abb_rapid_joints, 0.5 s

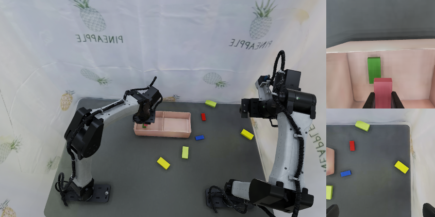R joints -13 78 98 -85 -5 -11, 274 -355 300, 44 0 -90, 0 -100 0, 94. L joints -37 114 87 -54 -5 -35, 335 76 61, 17 -3 -99, -4 -100 2, 18. Camera -117 -14 926, 52 1 -85, 4 -100 2
T_ROB_R: MoveAbsJ [-12.5,77.6,97.8,-84.5,-5.5,-11.4], vmax, fine, tool0;
T_ROB_R: g_MoveTo 94.0;
T_ROB_L: MoveAbsJ [-37.1,114.0,86.7,-54.1,-4.7,-34.5], vmax, fine, tool0;
T_ROB_L: g_MoveTo 17.8;

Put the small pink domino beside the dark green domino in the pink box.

T_ROB_L: MoveAbsJ [-36.4,116.5,82.9,-49.3,-5.8,-34.7], vmax, fine, tool0;
T_ROB_L: g_MoveTo 0.0;
